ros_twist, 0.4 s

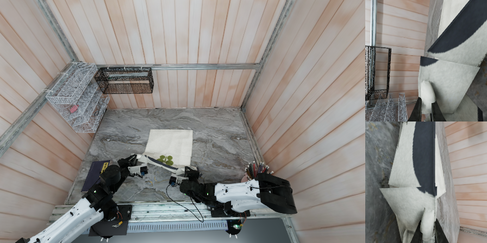R 184 -86 97, 85 29 -43, 50 -21 84, 14. L 237 188 161, 90 -32 -29, -34 -9 -94, 12. Camera -128 -61 900, 63 -1 -77, -3 -100 -1

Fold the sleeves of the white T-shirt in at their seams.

right_twist: {linear: {x: -0.086, y: 0.057, z: -0.098}, angular: {x: 0.00, y: 0.25, z: 0.09}}
right_gripper: {position: 0.013}
left_twist: {linear: {x: -0.039, y: 0.041, z: -0.058}, angular: {x: 0.20, y: 0.25, z: -0.15}}
left_gripper: {position: 0.010}
